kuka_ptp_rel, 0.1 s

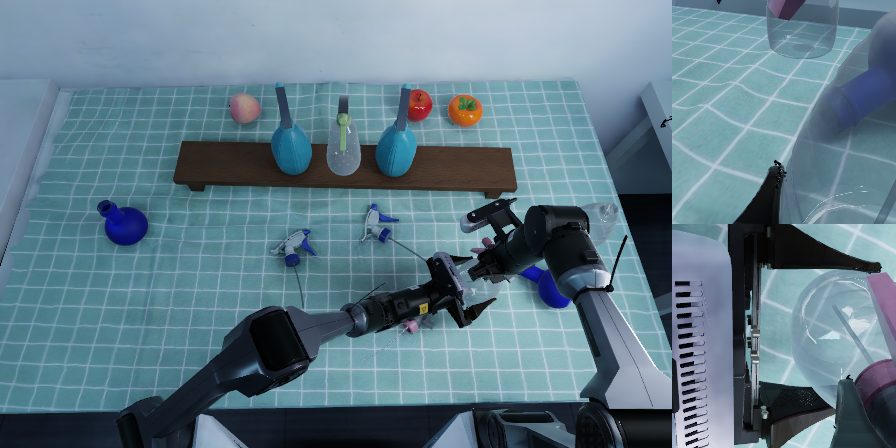R joints -1 83 -59 2 66 -27, 268 -294 139, 8 1 -100, 40 -92 2, 32. L joints -62 143 -90 14 -37 -12, 272 -290 48, 34 -92 -21, -94 -35 0, 85. Camera 22 -18 857, 43 1 -90, -1 -100 -2

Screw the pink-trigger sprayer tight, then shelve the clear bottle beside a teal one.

R: PTP_REL {A1 0.07, A2 -0.03, A3 0.00, A4 -0.07, A5 0.04, A6 0.50}
R: GRIP(0.0)
L: GRIP(44.6)
